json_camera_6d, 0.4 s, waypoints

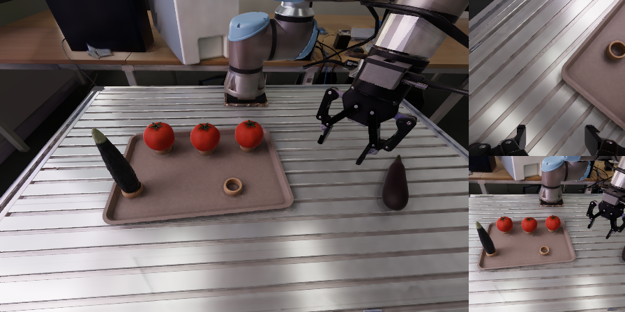R 207 -13 393, -16 77 61, -73 -51 45, 71. Camera 369, 3 -69 -72
{"arm": {"position": [0.207, -0.013, 0.393], "rotation": [-0.660, 0.374, -0.652, -0.733, -0.510, 0.450], "gripper": 0.071}}

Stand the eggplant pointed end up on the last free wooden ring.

{"arm": {"position": [0.371, 0.006, 0.436], "rotation": [-0.468, 0.143, -0.872, -0.823, -0.429, 0.371], "gripper": 0.070}}
